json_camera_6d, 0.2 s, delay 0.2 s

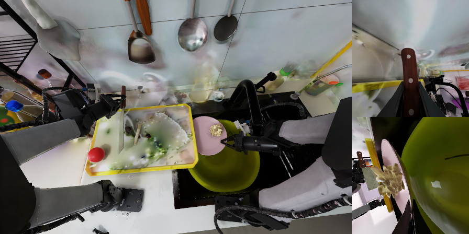R 216 114 574, -77 7 63, 57 53 63, 5. L -233 -79 554, 52 -49 70, 51 -47 -72, 27. Camera 551, -4 -47 -88
{"right": {"position": [0.216, 0.114, 0.574], "rotation": [0.291, -0.845, 0.448, 0.568, 0.529, 0.630], "gripper": 0.005}, "left": {"position": [-0.233, -0.079, 0.554], "rotation": [-0.685, -0.729, -0.009, 0.513, -0.474, -0.716], "gripper": 0.027}}

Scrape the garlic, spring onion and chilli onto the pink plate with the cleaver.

{"right": {"position": [0.217, 0.113, 0.575], "rotation": [0.288, -0.849, 0.444, 0.570, 0.524, 0.632], "gripper": 0.000}, "left": {"position": [-0.185, -0.072, 0.573], "rotation": [-0.689, -0.725, -0.010, 0.495, -0.460, -0.737], "gripper": 0.003}}
